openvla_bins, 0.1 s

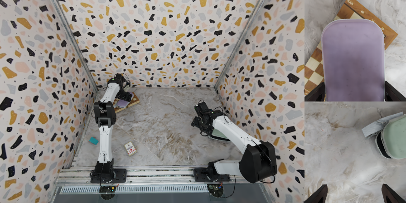R 324 176 838, 17 41 90, 84 43 -35, 82. L -222 -19 1036, 8 41 91, 94 28 -21, 84. Camera 870, 1 -64 -77

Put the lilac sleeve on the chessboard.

128 128 128 128 128 128 219 127 128 129 127 128 127 117
